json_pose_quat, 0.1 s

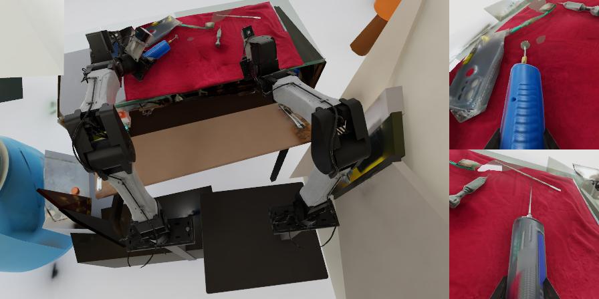R 494 -128 273, 90 1 -43, 12 -96 24, 31. L 531 215 281, 73 -50 -46, -66 -68 -31, 37. Camera -165 25 889, 46 -3 -88, -11 -99 -2
{"right": {"position": [0.494, -0.128, 0.273], "rotation": [0.069, 0.838, 0.117, 0.529], "gripper": 0.031}, "left": {"position": [0.531, 0.215, 0.281], "rotation": [0.063, 0.760, -0.392, 0.514], "gripper": 0.037}}

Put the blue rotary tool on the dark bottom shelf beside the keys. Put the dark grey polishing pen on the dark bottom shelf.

{"right": {"position": [0.482, -0.131, 0.311], "rotation": [0.066, 0.846, 0.126, 0.513], "gripper": 0.000}, "left": {"position": [0.521, 0.209, 0.327], "rotation": [0.061, 0.767, -0.386, 0.509], "gripper": 0.000}}
